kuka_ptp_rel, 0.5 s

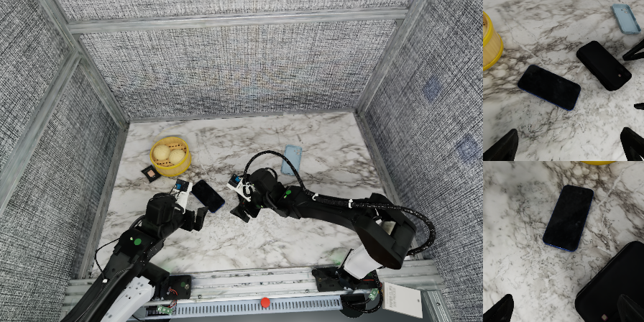R joints 48 92 51 -6 -12 -5, 253 31 105, 30 64 -71, 87 -49 -7, 94. L joints -28 39 31 -32 1 -7, 221 184 161, 67 -37 -64, -40 -91 10, 93. Camera -117 21 921, 55 -1 -83, -5 -100 -3

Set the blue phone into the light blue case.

R: PTP_REL {A1 4.25, A2 17.36, A3 25.94, A4 -18.60, A5 7.15, A6 7.55}
R: GRIP(94.3)
L: PTP_REL {A1 25.67, A2 -13.71, A3 -5.55, A4 -3.93, A5 27.82, A6 18.91}
L: GRIP(94.4)
